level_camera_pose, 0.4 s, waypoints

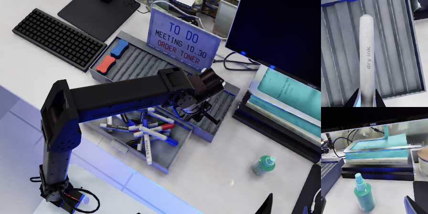R 305 702 79, 30 8 95, 94 17 -31, 88. L 107 748 357, 28 92 28, 73 -1 -68, 14. Camera 867, 0 90 43, 100 0 0
R576676270530508595594517469088 L527687339528592528573499432014

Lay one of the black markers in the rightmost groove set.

L539688339521593529582500443000
